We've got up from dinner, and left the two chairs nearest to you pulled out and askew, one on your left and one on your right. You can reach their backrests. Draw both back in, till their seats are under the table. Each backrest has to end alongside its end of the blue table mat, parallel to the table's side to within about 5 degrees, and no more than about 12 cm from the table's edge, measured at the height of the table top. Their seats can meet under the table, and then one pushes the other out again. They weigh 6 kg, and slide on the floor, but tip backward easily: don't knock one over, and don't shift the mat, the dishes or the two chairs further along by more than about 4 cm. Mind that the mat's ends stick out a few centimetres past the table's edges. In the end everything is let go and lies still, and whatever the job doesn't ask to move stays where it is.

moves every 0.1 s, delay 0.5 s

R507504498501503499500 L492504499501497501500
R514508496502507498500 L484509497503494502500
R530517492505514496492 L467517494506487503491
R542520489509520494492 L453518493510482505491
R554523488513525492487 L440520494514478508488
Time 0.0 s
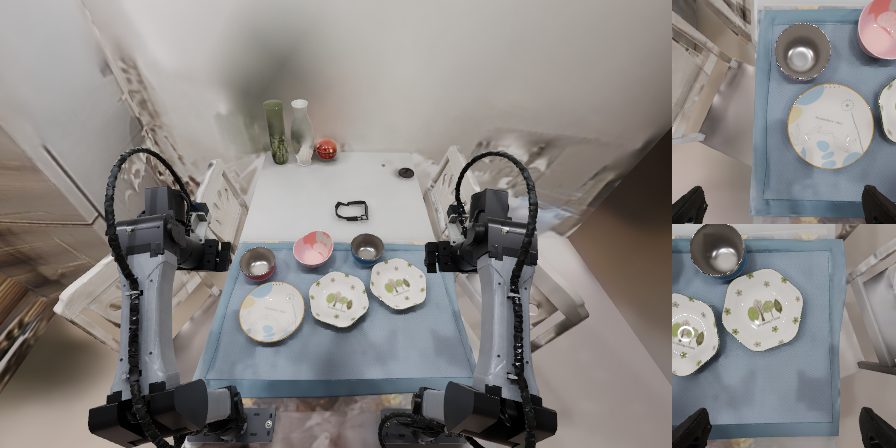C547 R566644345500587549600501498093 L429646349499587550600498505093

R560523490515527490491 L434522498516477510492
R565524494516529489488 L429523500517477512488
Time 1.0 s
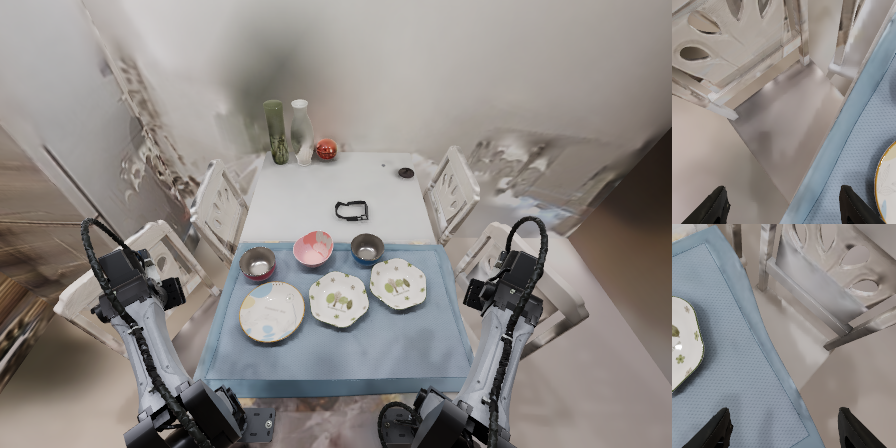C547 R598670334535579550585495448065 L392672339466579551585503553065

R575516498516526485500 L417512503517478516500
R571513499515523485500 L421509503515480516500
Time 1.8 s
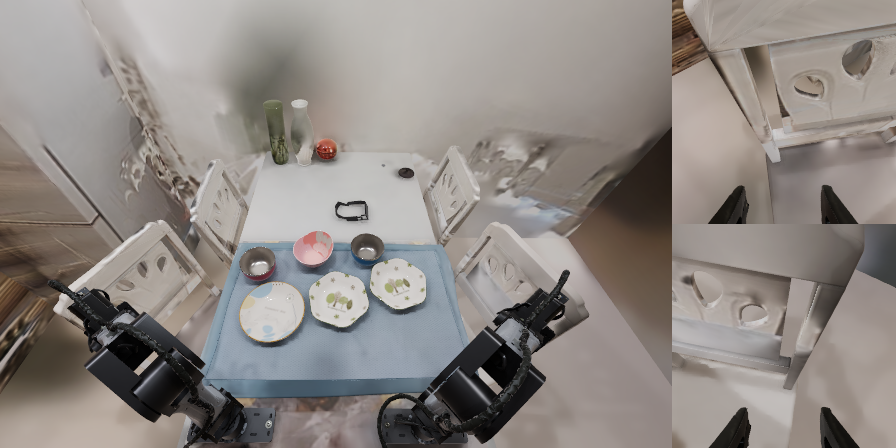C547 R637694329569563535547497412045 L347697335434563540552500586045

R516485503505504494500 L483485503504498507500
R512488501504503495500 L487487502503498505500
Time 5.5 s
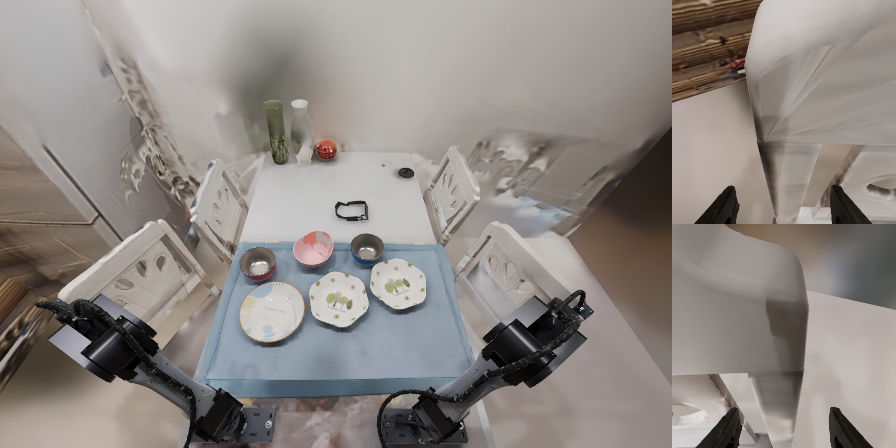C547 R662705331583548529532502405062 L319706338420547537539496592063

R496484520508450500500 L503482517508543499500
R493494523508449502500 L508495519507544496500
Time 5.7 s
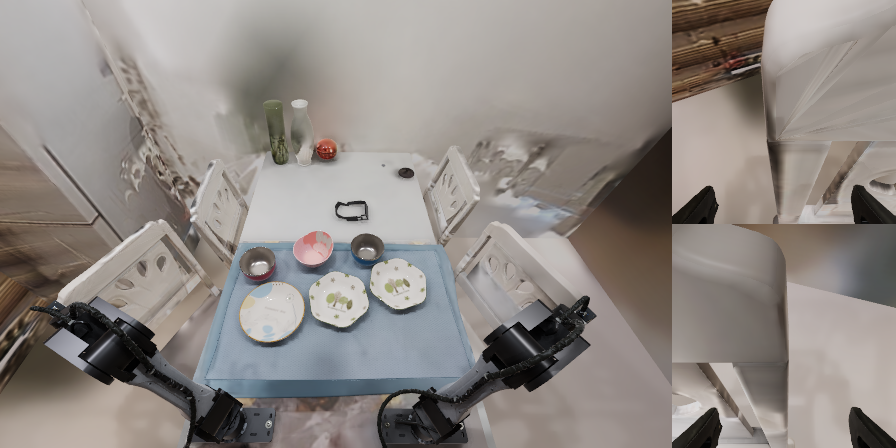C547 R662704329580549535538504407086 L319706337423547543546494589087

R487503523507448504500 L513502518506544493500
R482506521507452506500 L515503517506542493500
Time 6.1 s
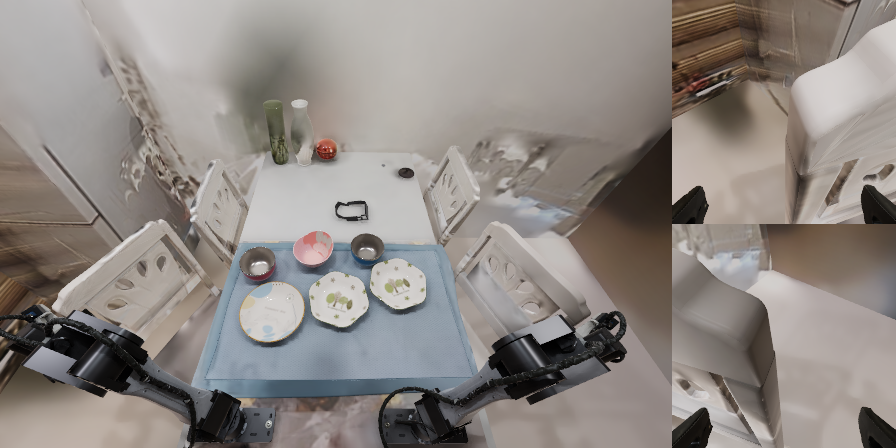C547 R667698327566544562565509424093 L315698336437541566569490572092

R475505512508466508500 L521500512507532493500
R473507509507472509500 L522500510506526493500
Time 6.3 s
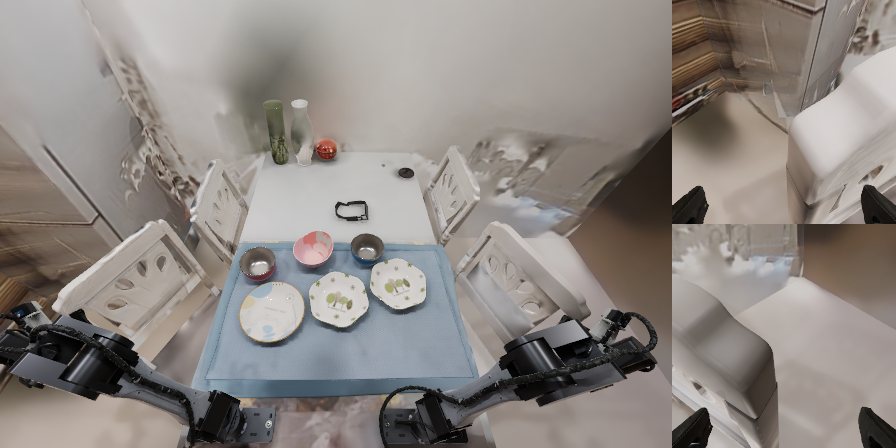C547 R671695329551541575580509440093 L313696338450539577581489558092

R474506507507476509500 L522500508506523492500
R474504504506481509487 L522500506505518492487
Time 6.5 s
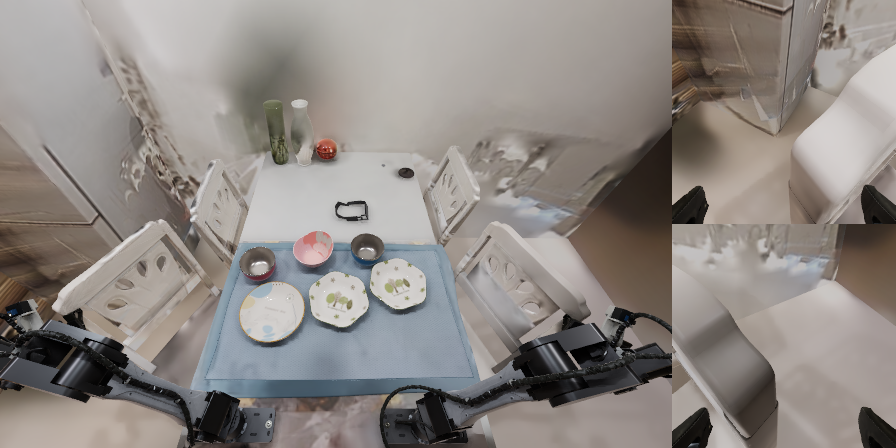C547 R673695331534540585591510459093 L312696340466538586590488542092

R476502503506484509487 L522500504505515491487
R477501502506488510478 L520499503504511492478
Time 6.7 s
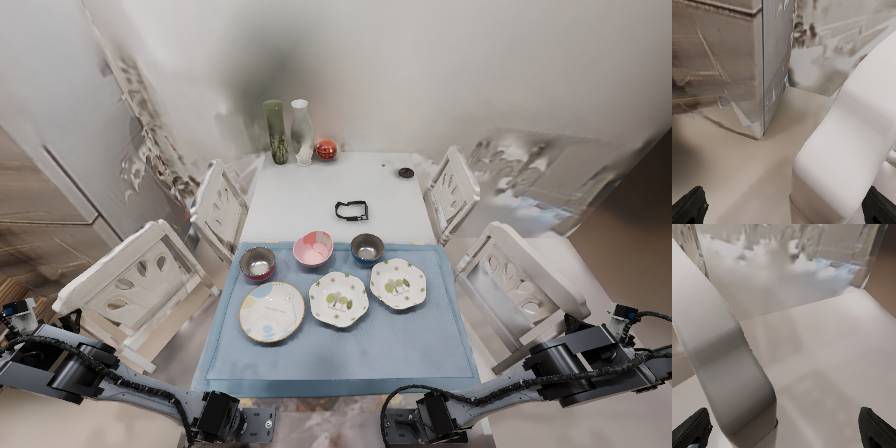C547 R674695334519538590596510476093 L312696341480536591596486526093

R480500502506491509485 L516499502503508493485
R481501501506494509460 L513499501503505495460
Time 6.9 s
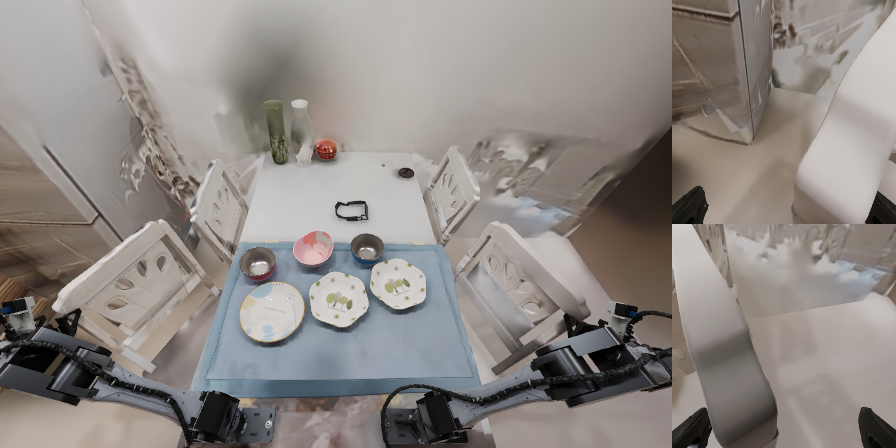C547 R673695335507538592599510488093 L312696343491535593598486514093

R483500501506496509460 L509498500502503497460
R489499501505498507460 L503498500502501500460
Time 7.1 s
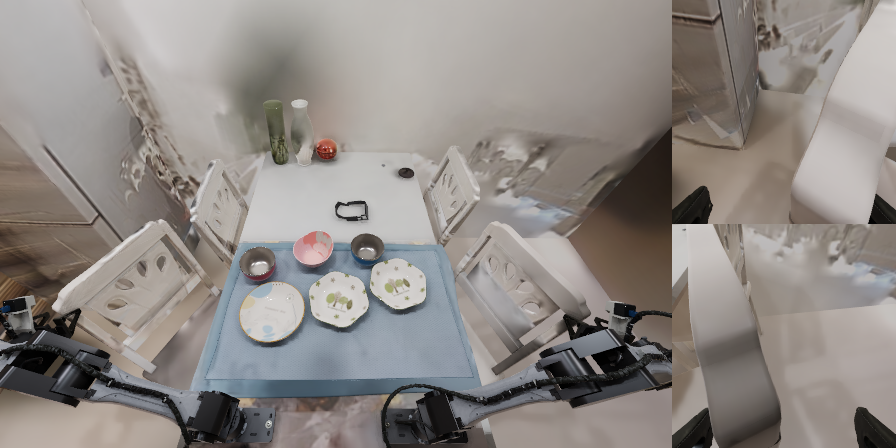C547 R673696336499537593599510497084 L313696343500533594599485506084

R497499501505499502467 L498499500501500502462
R497499501505499502467 L497499500501500502462
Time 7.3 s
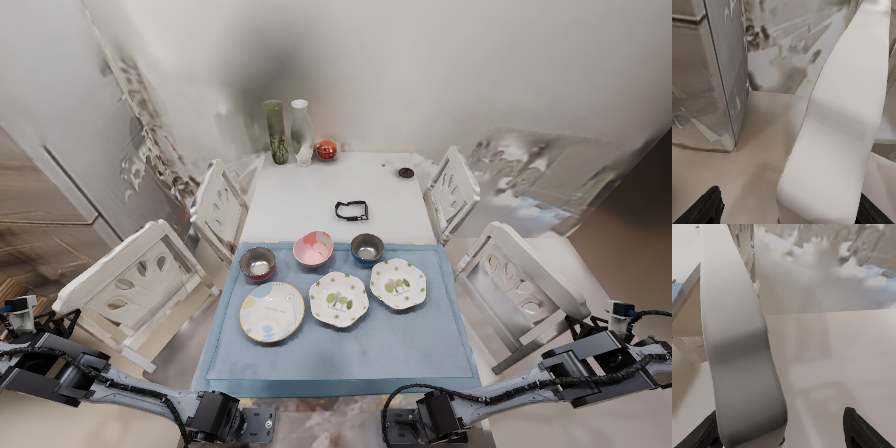C547 R672696336494537593599510502070 L315696344505532595598482501070

R497499501504499502467 L497499500501500502462
R497499501504499502490 L497499500
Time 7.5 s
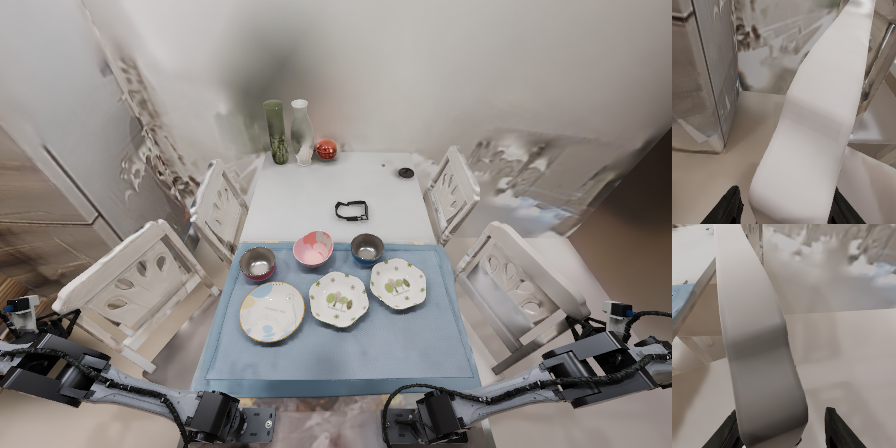C547 R669696336490536593599515505043 L317696344509531595597478498045

R497499501503500502490 L497499500
R498499501 L497499500
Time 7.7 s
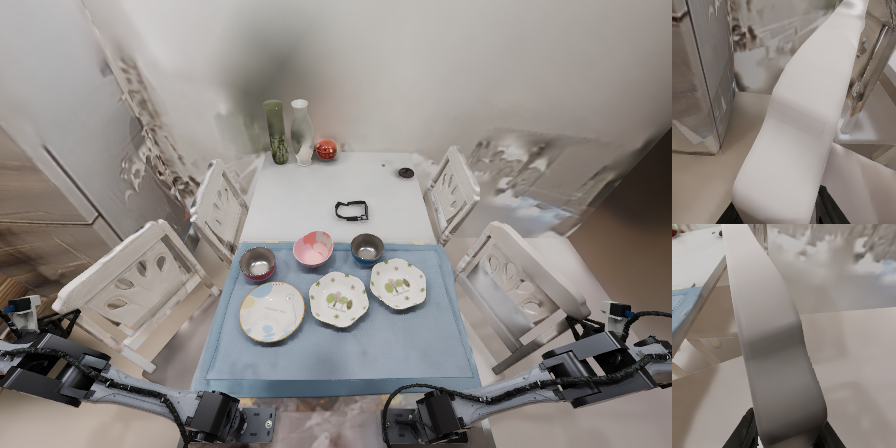C547 R668696336489536593598517505034 L318696344510531595597477497039

R498500500 L497499500
R497500500 L497499500
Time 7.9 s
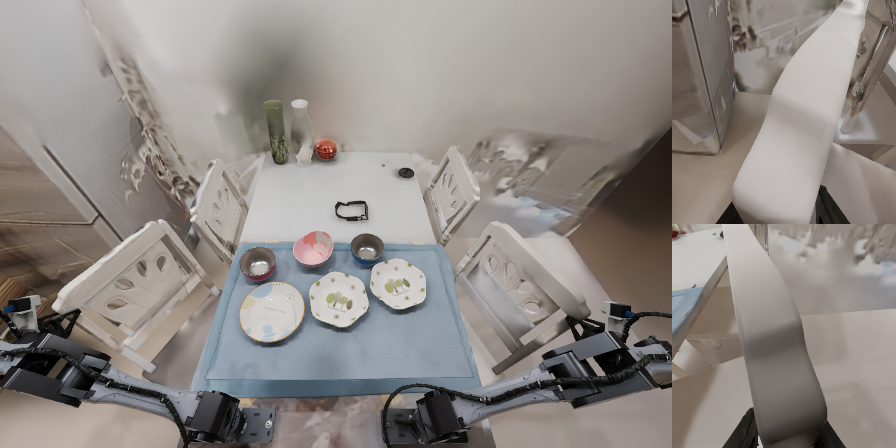C547 R668696336489535593598517506034 L318696344510531595597477497039

R497500500 L497499500
R498500500 L497499500
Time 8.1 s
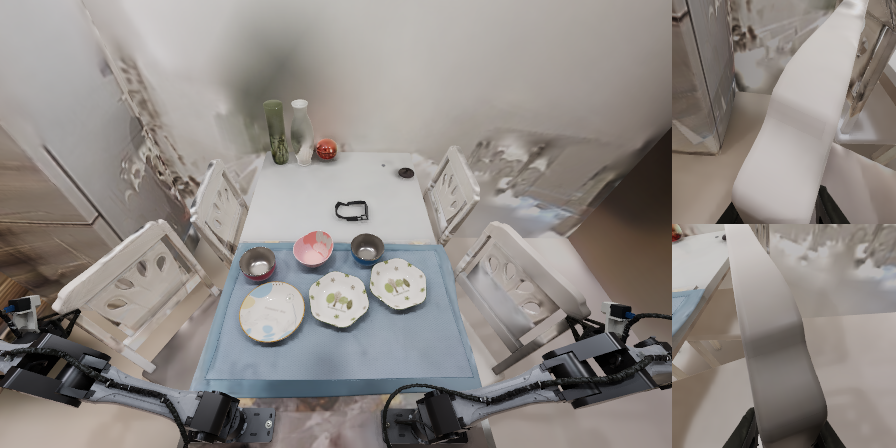C547 R668696336488533594598516507034 L318696344510531595597477497039

R498500500 L497499500
R498500500 L497499500
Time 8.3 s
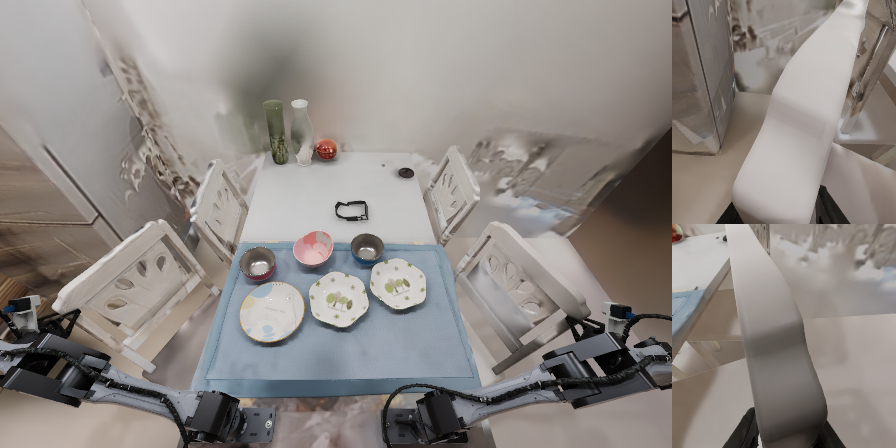C547 R668696336488533594598516507034 L318696344510531595597477497039

L497499500
R498500500 L497499500
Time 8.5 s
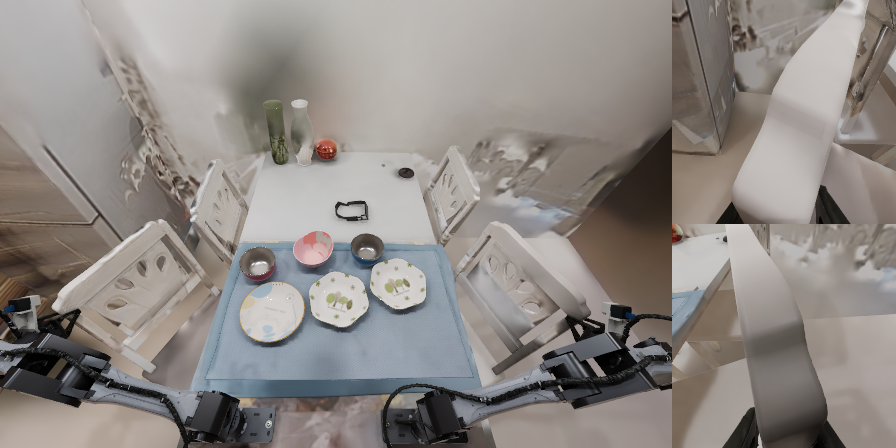C547 R668696336488532594598516507034 L318696344510531595597477497039

R498500500 L497499500
R498500500 L497499500
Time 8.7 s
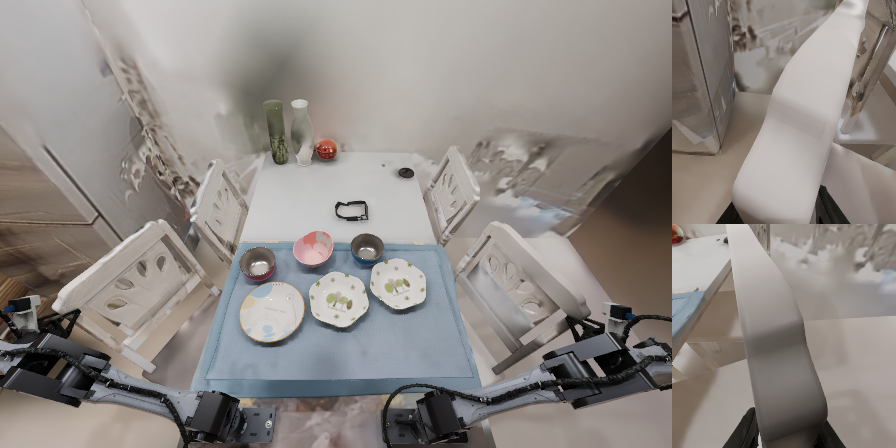C547 R668696336488532594599516507034 L318696344510531595597477497039

R498500500 L497490488
R498500500 L496481476501499502490
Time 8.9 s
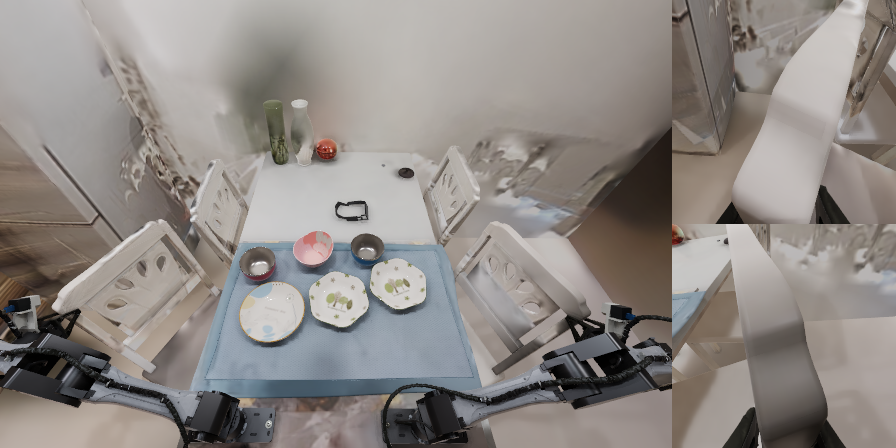C547 R668696336488531594599516507034 L318696344510531595597477497039

L495475467501497501490
L493469457501494501490
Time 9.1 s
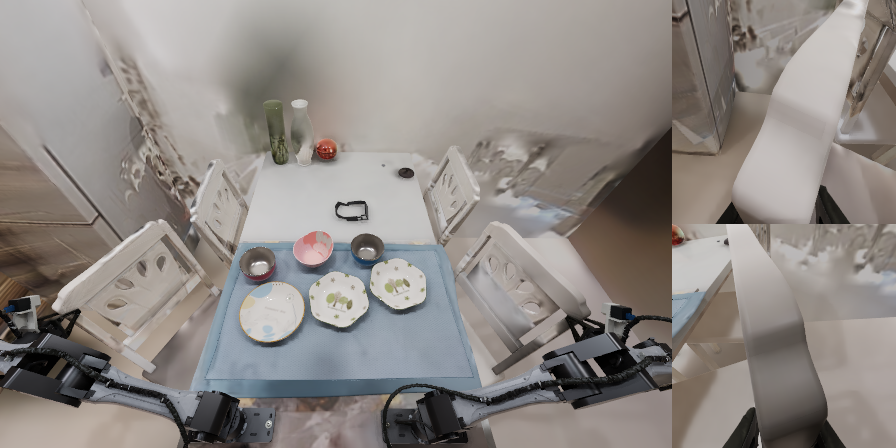C547 R668696336488531594599516507034 L318696344510531595597477497039

L490467450501492500490
R498500500 L487465443501490500490
R498500500 L482466441501487500490
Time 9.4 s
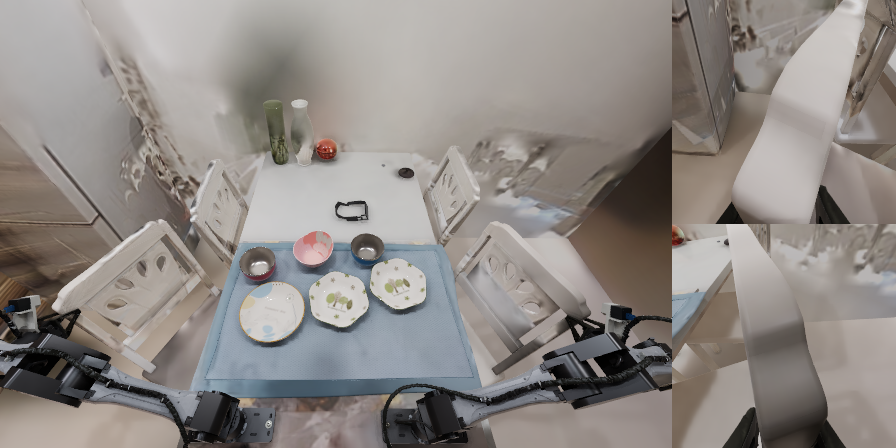C547 R668696336488531594599515507034 L318696344511531595597478496039

R498500500 L479467441502484500490
L475470444502481500490
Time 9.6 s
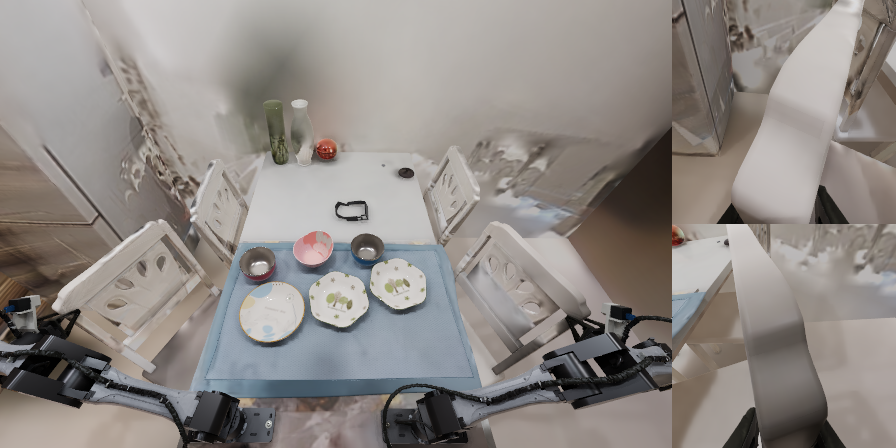C547 R668696336488531594599515507034 L318696344512531594597478495038

L472472445501478499490
L469474449500476499490
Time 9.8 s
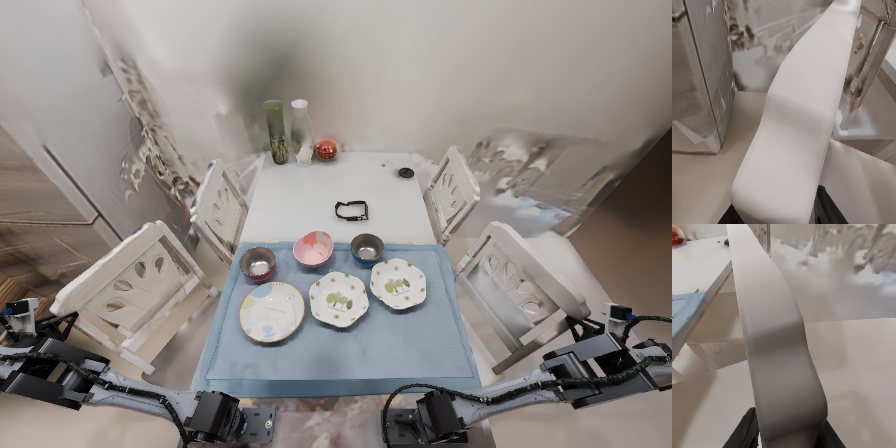C547 R668696336488531594599515507034 L318696341511531594598479495037

L465476453500475499490
L461478459500475499490
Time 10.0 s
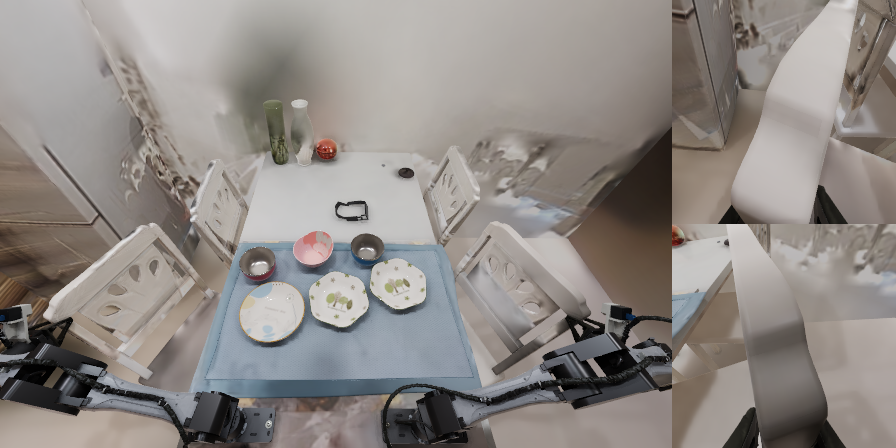C547 R668696336488531594599515507034 L316696337509531595598479498037

L458479464499475499490
L455480467498476499490
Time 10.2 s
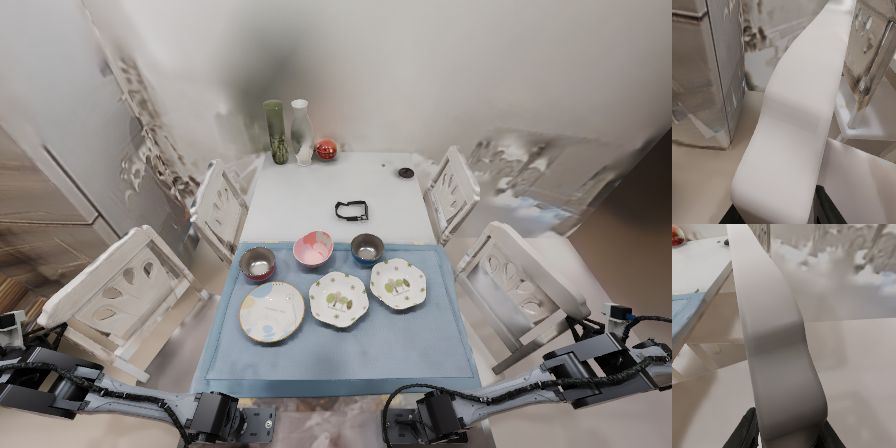C547 R668696336488531594599515507034 L315696333504530595598480502037

L454481470498476499490
L457482471497478499490
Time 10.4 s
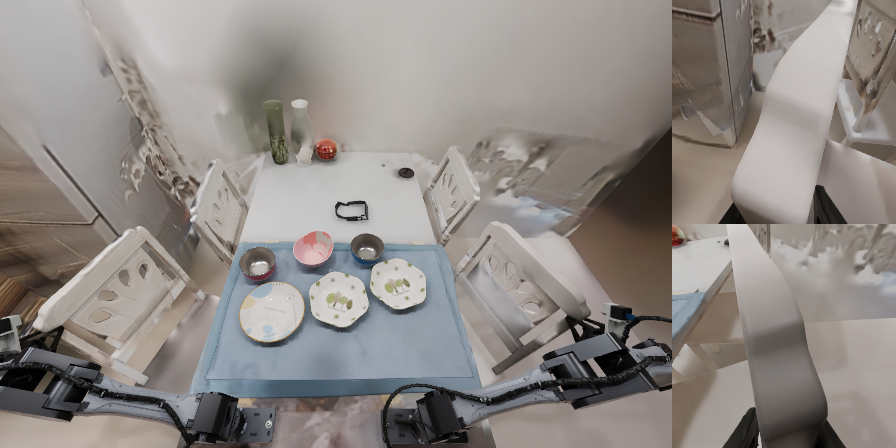C547 R668696336488531594599515507034 L314696331499529596598480507037

L460483472496479500490
L469485474496483500490
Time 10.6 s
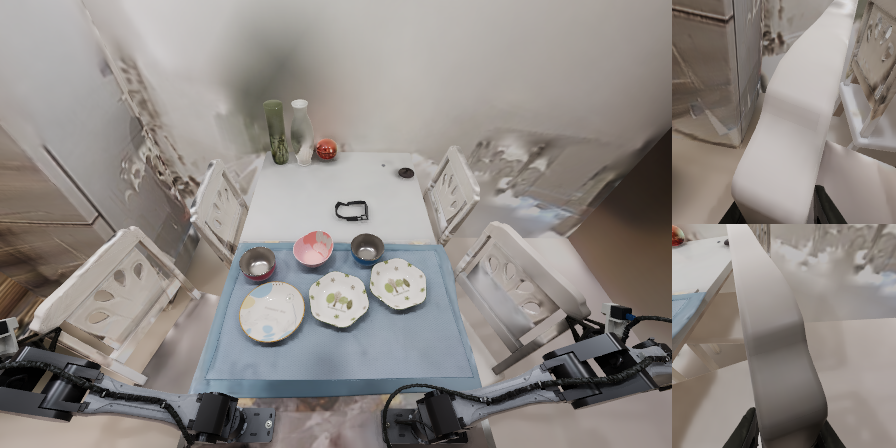C547 R668696336488531594599515507034 L312696331494528596597479512037

L477486476496486500490
L488488482495492501490
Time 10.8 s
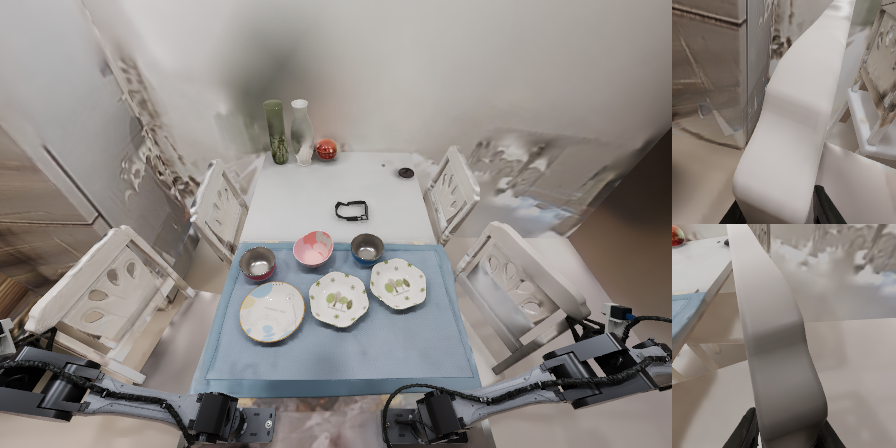C547 R668696336488531594599515507034 L308696331489527596596478517036

R498500500 L498490488495496501490
L512492494495503501490
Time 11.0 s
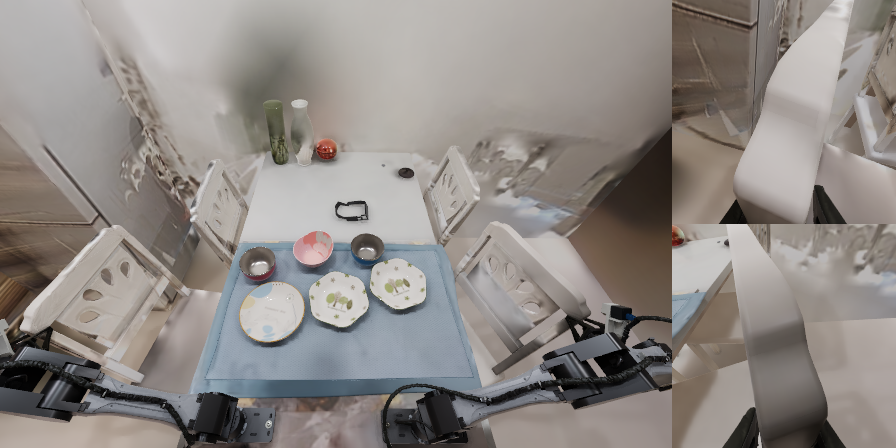C547 R668696336488531594599515507034 L306696331486526595595477521036

L526493500495509501490
L523493500495508500490
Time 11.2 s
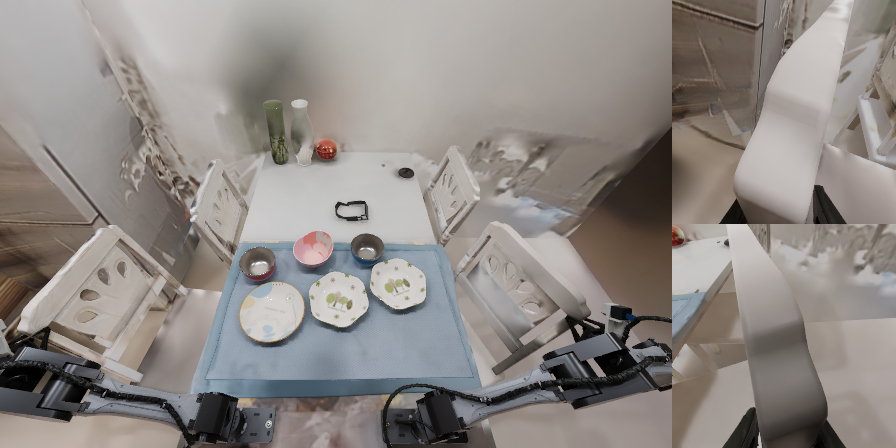C547 R668696336488531594599515507034 L304696331484526595595477522036

L515494500495504500490
L508495500495501499490
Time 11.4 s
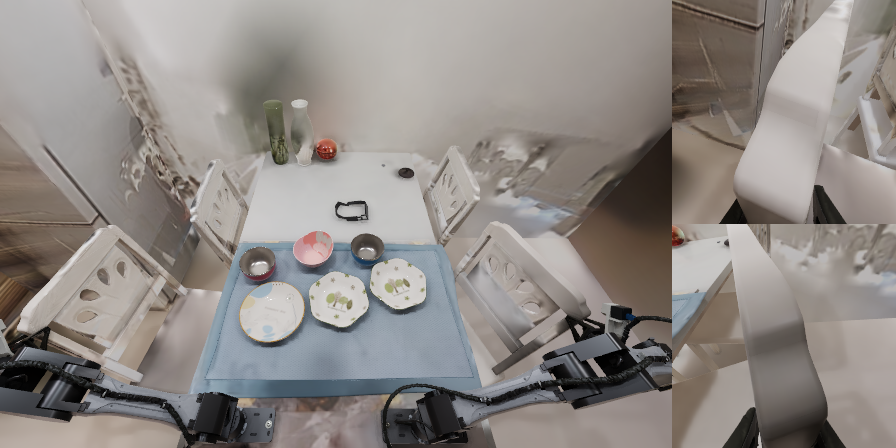C547 R668696336488531594599515507034 L304696331484526595595477522036

L507495500495501499490
L507495501495501499490
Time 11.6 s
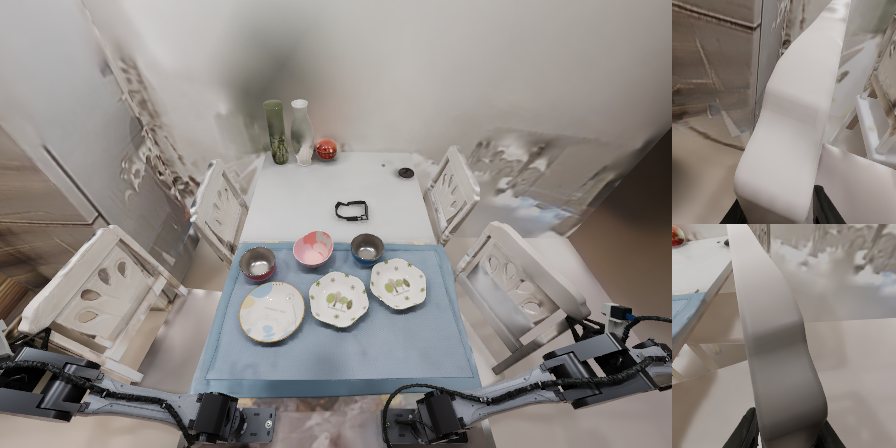C547 R668696336488531594599515507034 L306696330486526596595478520035

L507495501495501499490
L507495500496500498490
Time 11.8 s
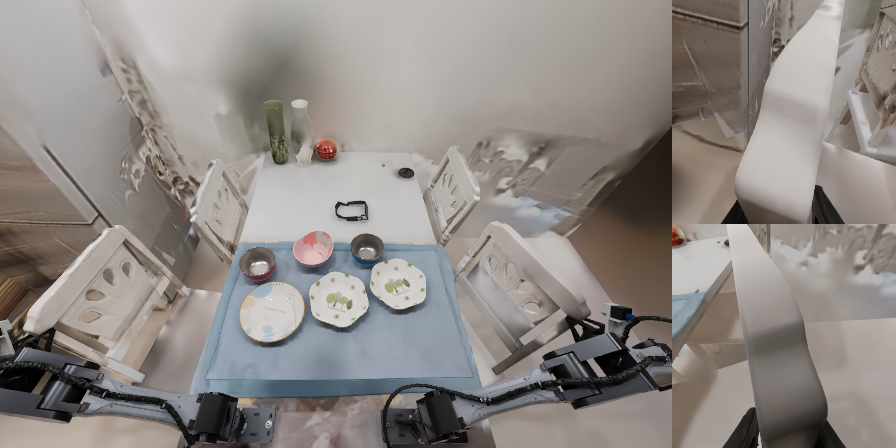C547 R668696336488531594599515507034 L309696330490526596597479516035

L506494499497500498490
L506494499497500498490
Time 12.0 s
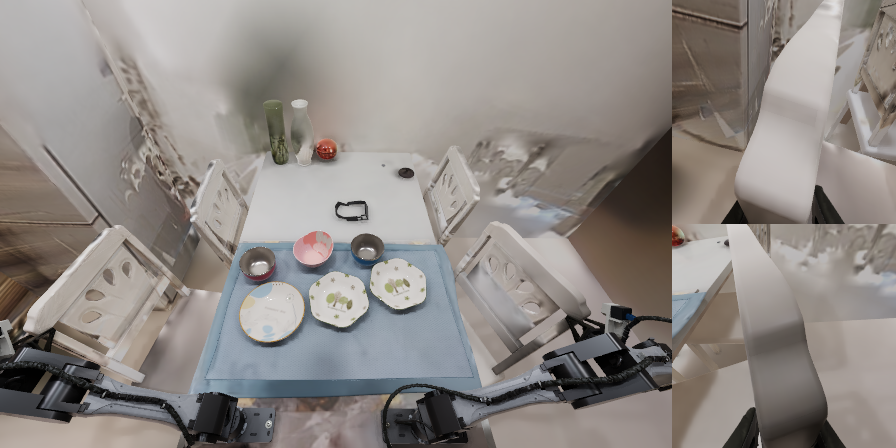C547 R668696336488531594599515507034 L309696330490526596597479516035

L506495499497500498490
L505495499497500498490
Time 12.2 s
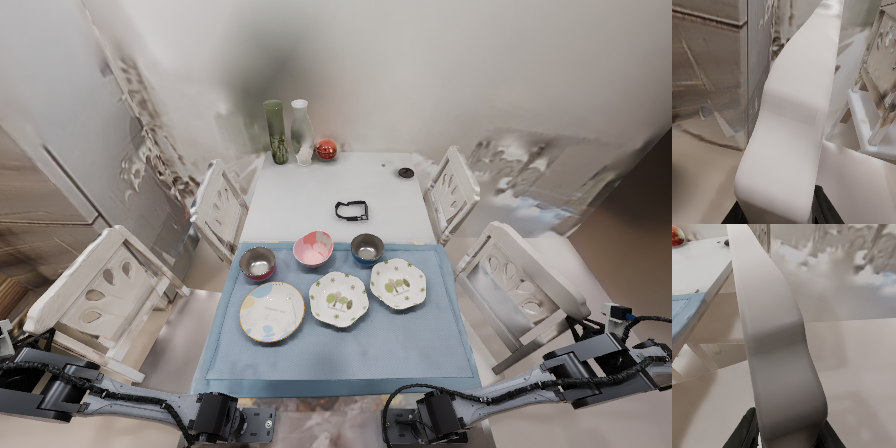C547 R668696336488531594599515507034 L309696330490526596597479515035

L504495499
L503495500
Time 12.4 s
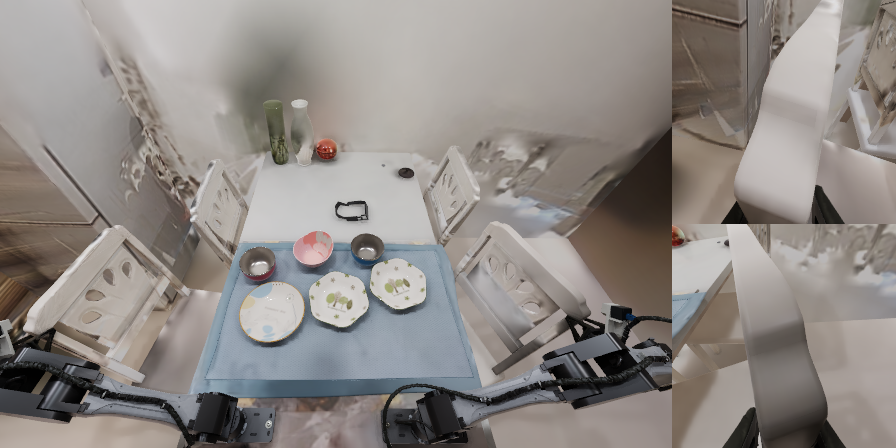C547 R668696336488531594599515507034 L309696330490527596597479515035

L502495500
L502495501
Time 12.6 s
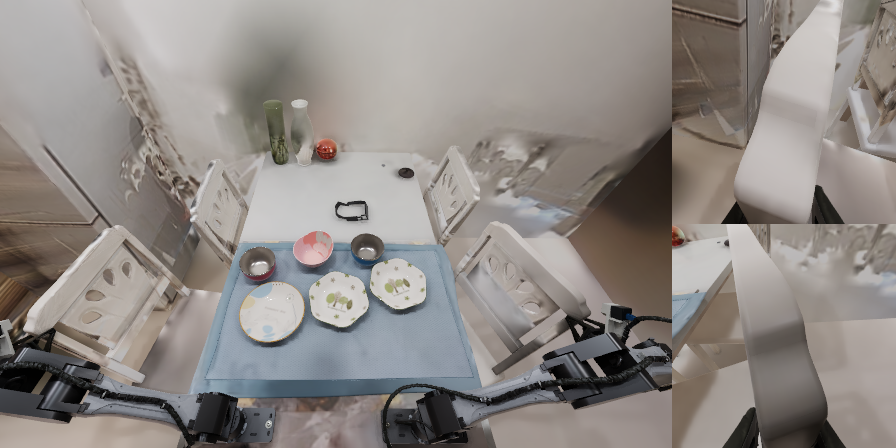C547 R668696336488531594599515507034 L309696330491527596597479515034

L502495501
L501495501
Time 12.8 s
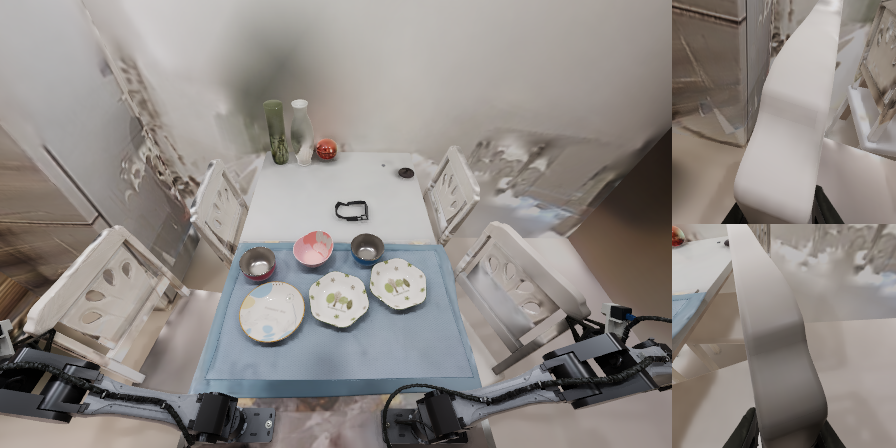C547 R668696336488531594599515507034 L310696330491528595597479515034

L501495501
L501495502
